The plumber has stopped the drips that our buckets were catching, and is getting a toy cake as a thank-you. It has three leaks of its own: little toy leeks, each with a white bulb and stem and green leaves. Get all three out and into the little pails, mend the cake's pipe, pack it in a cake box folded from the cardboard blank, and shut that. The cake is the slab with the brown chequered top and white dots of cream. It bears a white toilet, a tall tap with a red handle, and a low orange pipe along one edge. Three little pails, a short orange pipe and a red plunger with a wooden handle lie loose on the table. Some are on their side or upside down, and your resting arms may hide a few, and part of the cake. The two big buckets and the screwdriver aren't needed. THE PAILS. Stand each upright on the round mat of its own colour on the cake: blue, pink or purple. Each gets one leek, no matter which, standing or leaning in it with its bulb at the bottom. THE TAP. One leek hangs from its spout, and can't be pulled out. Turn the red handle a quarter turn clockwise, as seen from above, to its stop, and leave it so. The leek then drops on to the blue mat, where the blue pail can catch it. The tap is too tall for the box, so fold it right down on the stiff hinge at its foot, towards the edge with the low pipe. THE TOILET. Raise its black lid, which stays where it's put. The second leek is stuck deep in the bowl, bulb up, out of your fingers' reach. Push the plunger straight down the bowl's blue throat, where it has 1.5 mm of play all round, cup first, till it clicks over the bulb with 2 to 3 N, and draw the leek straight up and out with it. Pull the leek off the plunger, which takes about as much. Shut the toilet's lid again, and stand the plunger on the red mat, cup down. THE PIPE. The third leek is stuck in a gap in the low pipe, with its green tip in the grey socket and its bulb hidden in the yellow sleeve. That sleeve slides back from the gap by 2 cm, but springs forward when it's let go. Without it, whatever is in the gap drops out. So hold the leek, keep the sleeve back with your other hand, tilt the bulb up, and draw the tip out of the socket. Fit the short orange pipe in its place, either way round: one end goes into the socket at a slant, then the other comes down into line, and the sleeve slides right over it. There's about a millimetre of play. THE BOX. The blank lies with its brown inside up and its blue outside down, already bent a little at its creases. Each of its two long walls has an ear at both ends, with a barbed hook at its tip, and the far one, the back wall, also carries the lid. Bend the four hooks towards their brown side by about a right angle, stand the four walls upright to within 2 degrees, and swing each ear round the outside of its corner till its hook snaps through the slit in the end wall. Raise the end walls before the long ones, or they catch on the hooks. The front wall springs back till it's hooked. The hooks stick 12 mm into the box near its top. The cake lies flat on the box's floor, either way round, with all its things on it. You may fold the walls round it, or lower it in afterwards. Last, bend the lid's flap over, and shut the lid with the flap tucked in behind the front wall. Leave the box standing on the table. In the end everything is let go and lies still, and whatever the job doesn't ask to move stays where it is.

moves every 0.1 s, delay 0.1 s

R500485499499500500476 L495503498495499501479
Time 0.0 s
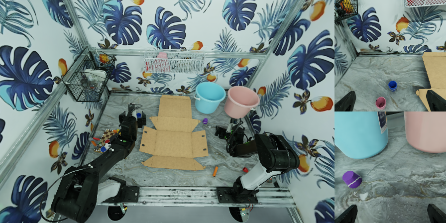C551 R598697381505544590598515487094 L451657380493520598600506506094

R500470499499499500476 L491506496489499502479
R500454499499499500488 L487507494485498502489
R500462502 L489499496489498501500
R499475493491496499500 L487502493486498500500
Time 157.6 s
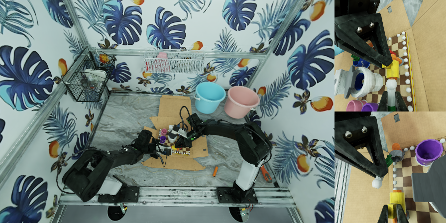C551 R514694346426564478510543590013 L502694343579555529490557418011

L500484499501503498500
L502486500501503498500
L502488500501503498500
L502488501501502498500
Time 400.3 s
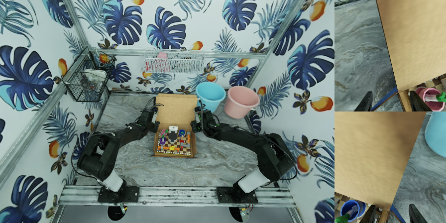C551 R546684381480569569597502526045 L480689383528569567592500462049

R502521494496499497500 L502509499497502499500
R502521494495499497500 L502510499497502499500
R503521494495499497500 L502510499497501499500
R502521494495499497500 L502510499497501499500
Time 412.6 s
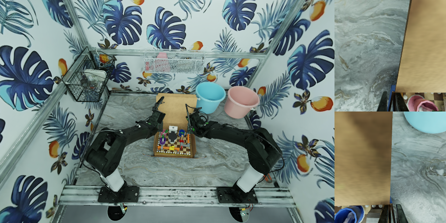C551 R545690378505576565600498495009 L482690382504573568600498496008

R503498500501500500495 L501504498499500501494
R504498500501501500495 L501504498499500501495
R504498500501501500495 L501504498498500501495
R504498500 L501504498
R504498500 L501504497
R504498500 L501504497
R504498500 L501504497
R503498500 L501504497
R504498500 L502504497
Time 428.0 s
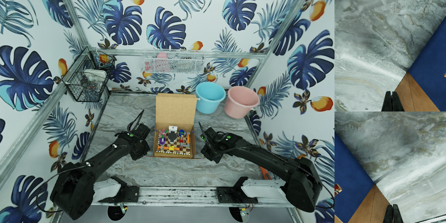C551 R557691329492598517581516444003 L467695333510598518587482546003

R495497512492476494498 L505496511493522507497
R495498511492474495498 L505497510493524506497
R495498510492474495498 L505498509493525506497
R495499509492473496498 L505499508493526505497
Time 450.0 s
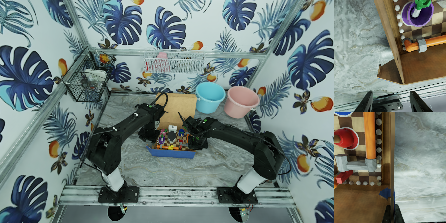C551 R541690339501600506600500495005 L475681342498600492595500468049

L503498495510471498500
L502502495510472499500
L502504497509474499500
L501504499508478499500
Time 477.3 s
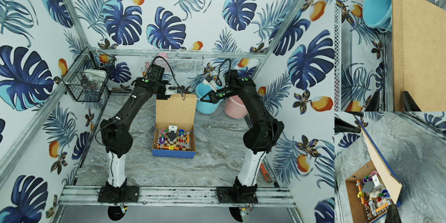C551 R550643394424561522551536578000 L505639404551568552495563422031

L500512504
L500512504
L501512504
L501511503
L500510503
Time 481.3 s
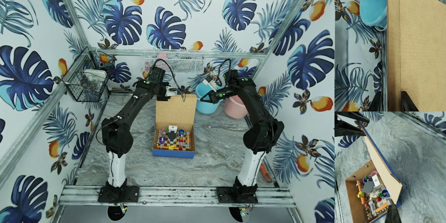C551 R550643394424561522551536578000 L505643405551569552495562422024

L499499492507500500490
L498497486515500499490
L497495479521500499492
L498490476524501499494
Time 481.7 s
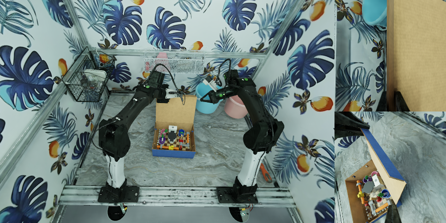C551 R550643394424561522551536578000 L505645403551564558497568427011

L499488481526501499495
L499491483526501499495
L499494484525501500500
L500495485525501500500
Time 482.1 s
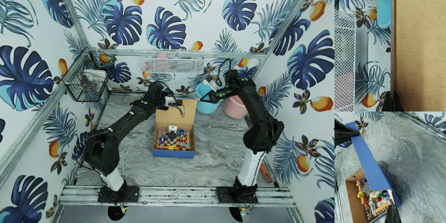C551 R550643394424561522551536578000 L504643397552543574499587451003

L500495485525501500500
L500496484525501501505
L500497484525501501500
L500497484525501501500
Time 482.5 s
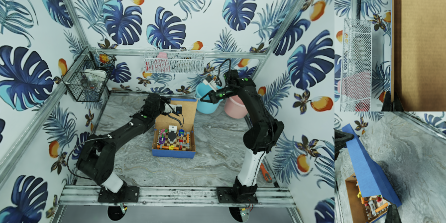C551 R550643394424561522551536578000 L504642393552521583500597475003

L500498484526501501500
L500499484525500501500
L501499488518500502500
L501500491517500502500
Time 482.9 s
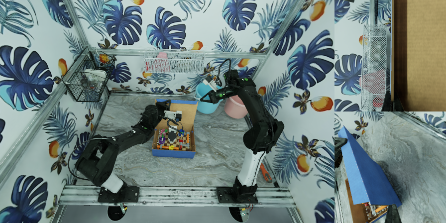C551 R550643394424561522551536578000 L504641389552500585502600499003

L501501491518500502500
L502501490518500502500
L502501489518500502500
L502501488519500502500
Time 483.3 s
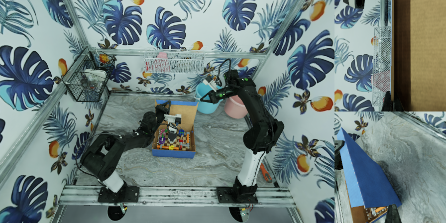C551 R550643394424561522551536578000 L504641387552486584502599515003

L502501488517500502500
L502501491512500503500
L502501494507500503500
L502502495504501503500
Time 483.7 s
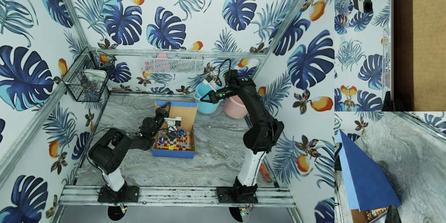C551 R550643394424561522551536578000 L504641386551475582502596528003

L502502496503501503500
L502502496502501503500
L502502496502501503500
L502502496502501503500
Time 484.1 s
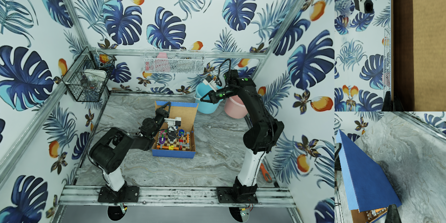C551 R550643394424561522551536578000 L504641385551474582502596529003

L502502496502501503500
L502502496502501503500
L502502497502501503500
L502502497501501503500
L502502498
L502502498
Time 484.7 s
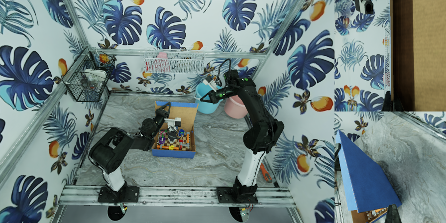C551 R550643394424561522551536578000 L504641385551474582501596530003

L502502498
L502502498
L502502498
L502502499
L502502499
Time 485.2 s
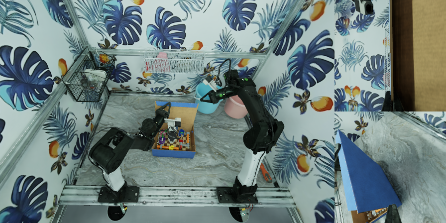C551 R550643394424561522551536578000 L504641385551474582501595530003

L502502499
L502502499
L502502499
L502502499
L502502499
L502502499
L502502499
L502502499
L502502499
L502502500
L502502500
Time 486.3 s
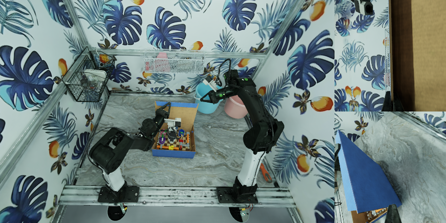C551 R550643394424561522551536578000 L504641385551474582500595531003

L501501500
L500500500
L500500500499501500523
L500500500499501500523
L499498502500500499515
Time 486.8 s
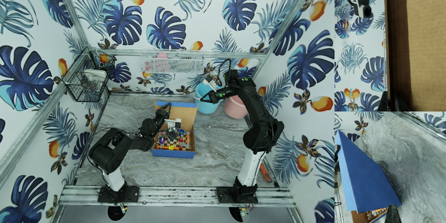C551 R550643394424561522551536578000 L505642384554477581498596529018

L495490504502497496500
L494490504502496496500
L493490505501496495500
L493490505501496495500
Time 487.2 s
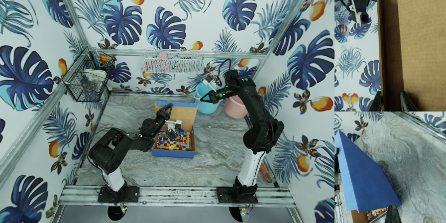C551 R550643394424561522551536578000 L506644384556478580496596529025

L493490505501496495500
L485494493501496495500
L477498482501496495500
L479504473496493496495
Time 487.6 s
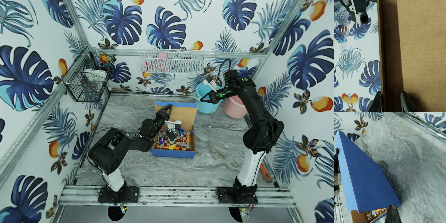C551 R550643394424561522551536578000 L505645382557479580496596528025

L486505471492490496495
L496501474488487496490
L497504480484483497490
L495512487479479499491
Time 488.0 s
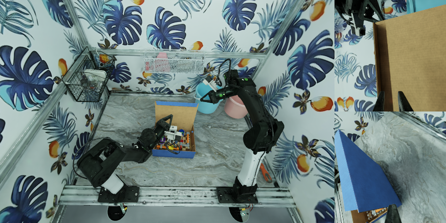C551 R550643394424561522551536578000 L507650368559489580492598519016

L494522489476477500493
L493525490474475501494
L494521490475475501495
L495515490477474500500
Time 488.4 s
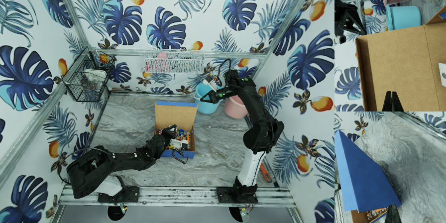C551 R550643394424561522551536578000 L513661357550517585483598490000

L495514489478474500500
L495516487478474500500
L495518486478474501500
L496522485478474502500
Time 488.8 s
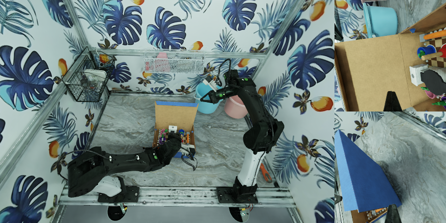C551 R550643394424561522551536578000 L517667349538540583481592465000

L497524483478475503500
L497523482479476503500
L498521481480476503500
L495512490488480501500
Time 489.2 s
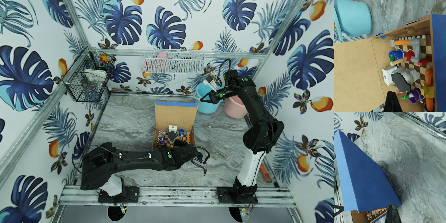C551 R550643394424561522551536578000 L521676340523564574481577439000

L497510491489482500500
L499509491490483500500
L506506491490485499500
L506502495494488497500
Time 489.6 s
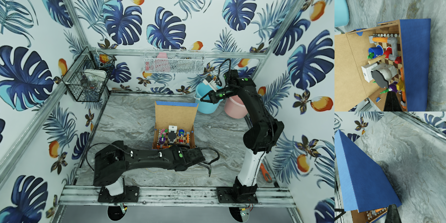C551 R550643394424561522551536578000 L521682335513574566484567428000

L504501498496489497500
L505500500497489498500
L510499500498490497500
L510499501499491497500
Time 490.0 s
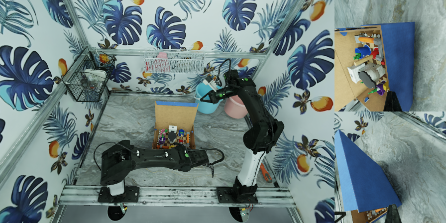C551 R550643394424561522551536578000 L521685331507581558487558420000

L508498502499491497500
L509498503500491497500
L510498503500492497500
L509498504501492497500
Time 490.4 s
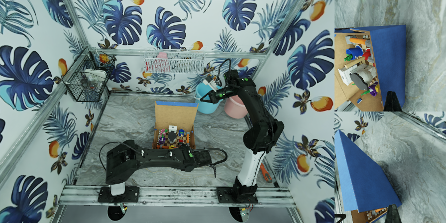C551 R550643394424561522551536578000 L522687328505585553489553416000

L508496506502493497500
L508494509504494497500
L508493510505495496500
L508492511506495496500
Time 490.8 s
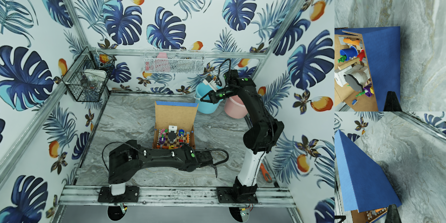C551 R550643394424561522551536578000 L523688327503587550490550414000

L508492511506495496500
L508492512506495496500
L508492512506495496500
L508492512506495496500
L508492512506495496500
L508492512507495496500
L508492512507495496500
L508492512507495496500
L508492512507495496500
L508492512507495496500
L507492512507495497500
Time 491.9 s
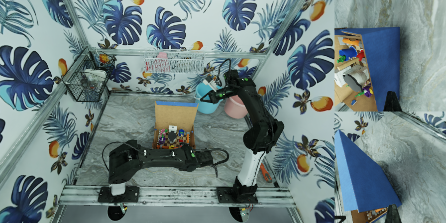C551 R550643394424561522551536578000 L523688327504587550492550414000

L505493510506496498500
L503495508504497499500
L501497506503498499500
L500497505503499500500
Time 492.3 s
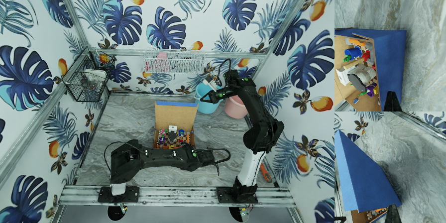C551 R550643394424561522551536578000 L524686328504585552495553415000

L499498505
L499498505
L500498505
L500498505
L499498505
L500498504
L500498504
L499498505
L500498504
L500498504
L500498505
L499498505
L499498504
L500498504
L500498504
L500498505
L500498505
L500498504
L500498504
L500498504
L500498504
R492503503 L499506509
R484506506 L499512511
R480509508 L499517512
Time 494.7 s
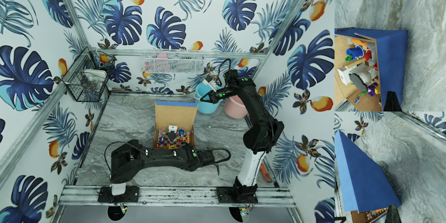C551 R549642394424561522551536578000 L525686329504584554495554416000

R485510507 L497516510
R489513508 L498512509
R492515509498502499500 L499508507
R492516509498502499500 L499508507
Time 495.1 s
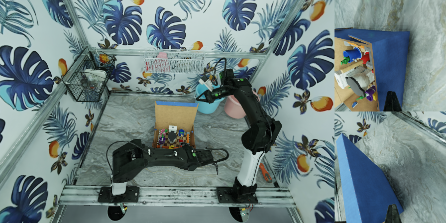C551 R543642395423560522550535579000 L525690331504584554496554416000

R491516508498502499500 L497509507
R492514508498502499500 L496509507
R492513508 L496509506
R492513507 L496508506
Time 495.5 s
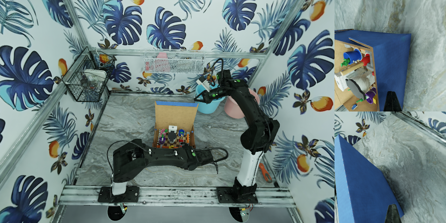C551 R540644396423560522550535579000 L525691332505584554496555416000

R494513506 L496508505
R496512505497501499500 L496507504
R498511505497501499500 L496506504
R499510505 L495506504
